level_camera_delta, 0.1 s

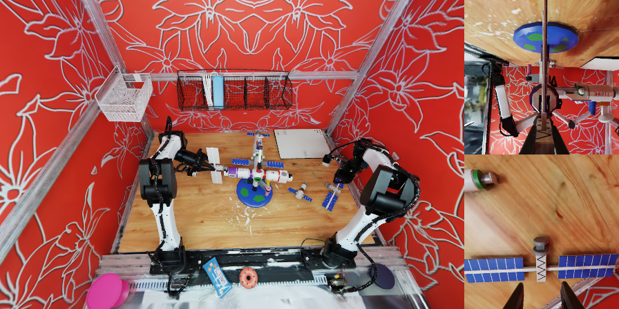R 515 772 492, -10 99 13, 64 -4 77, 37. L -82 686 495, 88 46 -11, 11 3 99, 16. Camera 863, 0 77 64, 100 -1 0

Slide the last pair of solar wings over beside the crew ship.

R511516491493499497501 L500500500500500500484
